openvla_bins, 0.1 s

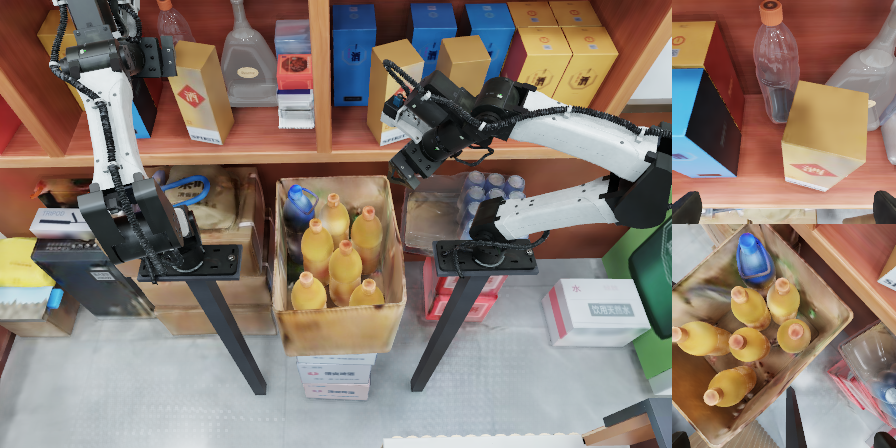R 138 -119 907, -38 19 90, 65 -64 41, 94. L -358 -321 887, -2 -40 92, 100 -1 1, 94. Camera 868, -1 -55 -84

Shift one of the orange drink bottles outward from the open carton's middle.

120 136 131 126 125 120 255 128 128 128 128 128 128 255
